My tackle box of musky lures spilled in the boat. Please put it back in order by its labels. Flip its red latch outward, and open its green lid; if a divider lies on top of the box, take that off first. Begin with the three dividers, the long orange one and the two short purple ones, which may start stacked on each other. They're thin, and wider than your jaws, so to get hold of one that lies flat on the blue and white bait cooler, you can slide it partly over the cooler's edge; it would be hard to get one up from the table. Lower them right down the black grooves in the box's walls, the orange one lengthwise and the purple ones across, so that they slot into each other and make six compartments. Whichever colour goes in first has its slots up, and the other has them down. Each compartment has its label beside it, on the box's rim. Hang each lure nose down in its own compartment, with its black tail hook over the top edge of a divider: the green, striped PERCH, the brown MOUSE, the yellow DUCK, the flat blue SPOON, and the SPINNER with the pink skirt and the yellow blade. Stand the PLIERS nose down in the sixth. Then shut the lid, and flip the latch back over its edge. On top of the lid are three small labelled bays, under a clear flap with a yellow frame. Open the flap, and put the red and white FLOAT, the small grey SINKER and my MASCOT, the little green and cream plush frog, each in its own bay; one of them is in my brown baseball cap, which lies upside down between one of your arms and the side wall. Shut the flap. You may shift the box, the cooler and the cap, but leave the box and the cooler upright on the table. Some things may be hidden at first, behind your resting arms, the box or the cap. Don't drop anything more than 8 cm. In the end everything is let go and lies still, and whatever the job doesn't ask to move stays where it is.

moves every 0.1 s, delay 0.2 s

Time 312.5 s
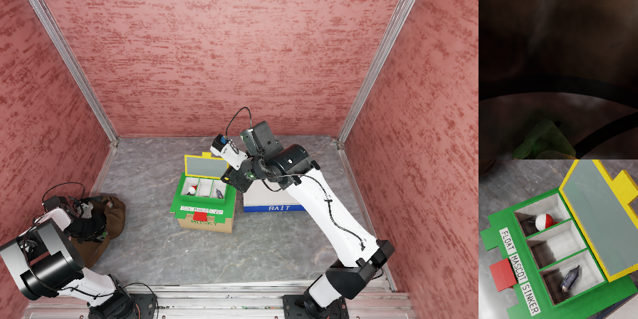C551 R492641347439571535550500587028 L377718337517593533581468549019

L496449490
L499445490
L502442489
L503438490
L504437490
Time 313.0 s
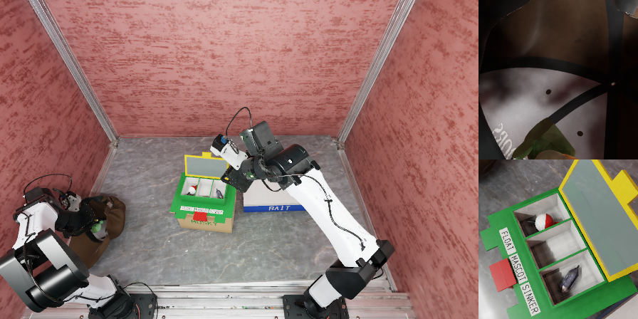C551 R492641347439571535550500586028 L374699335514593535581469549019

L517444493500503494500
L529452495500505491500
L552466501500512488500
L570475508500519487500
L581478515502528491500
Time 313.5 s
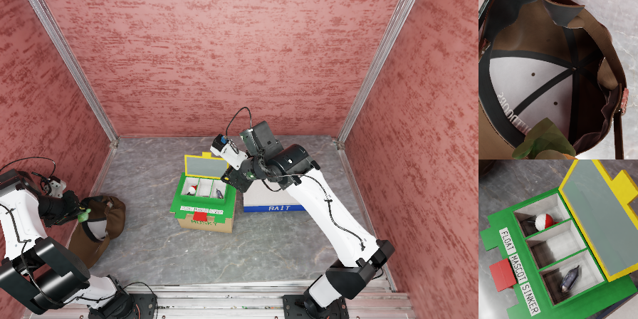C551 R492641347439571535550500586028 L377678335518592534582467546019

L580476517505532496500
L577473520511535501500
L575473521514537504500
L575473522517537505500
L573472523520537505500
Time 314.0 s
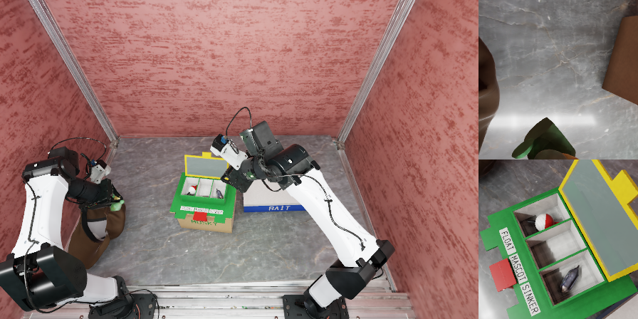C551 R492641347439571535550500586028 L409672343534591523593464504019

L572475524521534504500
L571478526521531502500
L573480526518526498500
L575480526517522494500
L577482526512516489500
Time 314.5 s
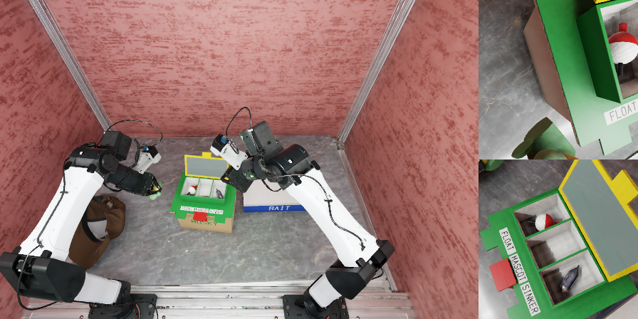C551 R492641347439571535550500586028 L441665349542588523584472454019

L579484526507510485500
L568488524501504484500
L556491520498500484500
L534490514498498487500
L520488509500498490500
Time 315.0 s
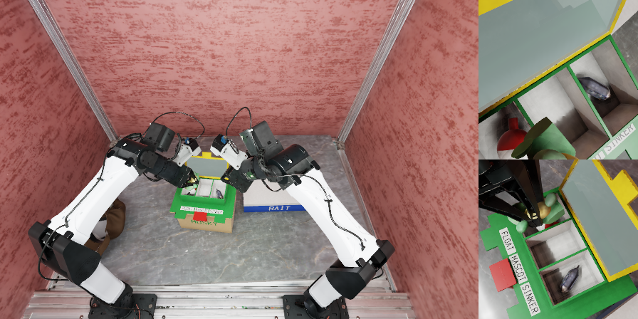C551 R492641347439571535550500586028 L467664356554582519573466440018

L512486507502499492500
L509487506503500494500
L508488505503501494500
L508488505503501495500
L507490504503501496500
